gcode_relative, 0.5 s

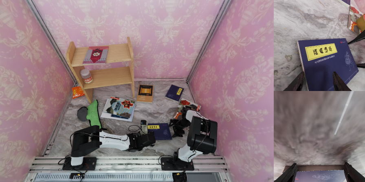R 210 -311 14, -4 37 -93, -100 -9 1, 77. L 183 -141 50, 63 -43 -65, -20 -89 40, 52. Camera -123 -57 885, 64 0 -77, 0 -100 0

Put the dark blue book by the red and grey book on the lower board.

T1 G91 G1 X0.1 Y-0.3 Z0.0 A0.2 B0.0 C0.1 S77.4
T2 G91 G1 X-0.6 Y-2.3 Z0.4 A0.6 B-3.9 C8.2 S51.5
